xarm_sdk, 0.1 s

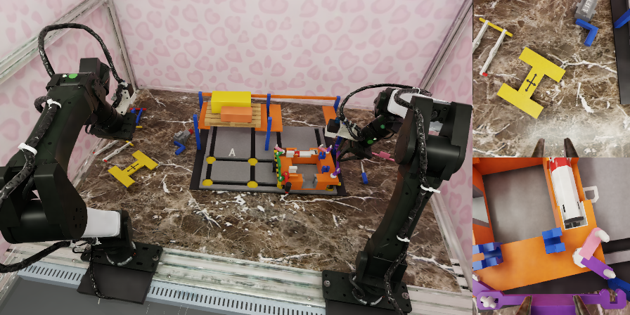R 380 -264 87, 5 48 -87, 100 -6 2, 31. L 240 342 208, 42 0 -91, -1 -100 0, 16. Camera -278 -32 746, 67 10 -74, 15 -99 0
right.set_servo_cartesian([380.0, -264.1, 87.1, 178.5, -28.9, 87.6])
right.set_gripper_position(276)
left.set_servo_cartesian([239.7, 341.9, 208.3, 179.9, -25.0, -0.3])
left.set_gripper_position(138)

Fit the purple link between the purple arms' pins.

right.set_servo_cartesian([380.9, -262.1, 88.0, 178.4, -28.9, 90.8])
right.set_gripper_position(0)
left.set_servo_cartesian([240.0, 341.8, 208.4, 179.9, -25.1, -0.4])
left.set_gripper_position(137)
